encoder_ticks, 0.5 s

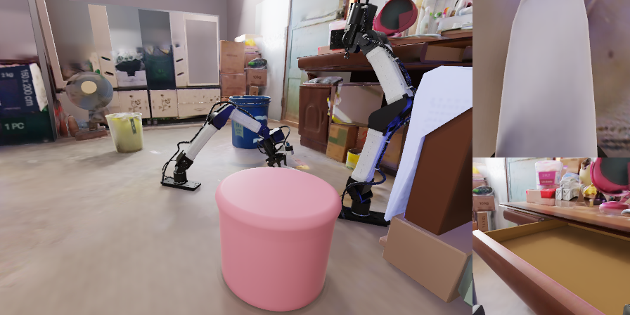R joints 55 80 137 -45 54 -11, 240 -291 659, 99 1 12, 0 -100 3, 94. L joints -50 132 102 -38 36 49, 259 -59 53, -25 -61 -75, -95 30 8, 54. Camera -900 -239 512, 88 34 -32, 36 -93 0
2677,2958,3610,1534,2667,1920,94,1484,3551,3206,1618,2456,2604,54

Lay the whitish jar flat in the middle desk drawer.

2677,2958,3610,1534,2667,1920,94,1485,3499,3229,1597,2461,2601,14
